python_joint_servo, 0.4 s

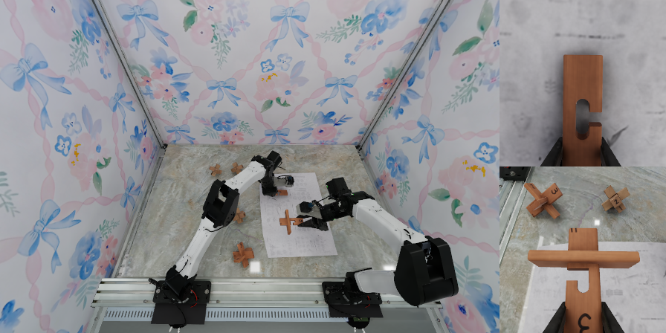R joints 12 77 49 -48 -49 -76, 218 -130 127, -1 77 -64, 100 4 3, 27. L joints -36 146 130 -62 12 49, 417 -45 17, 4 -30 -95, -100 -7 -2, 28. Camera -123 67 879, 63 0 -78, 0 -100 1
right.servo_j([0.212, 1.349, 0.855, -0.843, -0.851, -1.318])
right.gripper.move(0.027)
left.servo_j([-0.630, 2.547, 2.275, -1.073, 0.217, 0.848])
left.gripper.move(0.028)

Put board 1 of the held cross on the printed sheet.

right.gripper.move(0.017)
left.servo_j([-0.619, 2.562, 2.272, -1.044, 0.267, 0.843])
left.gripper.move(0.043)
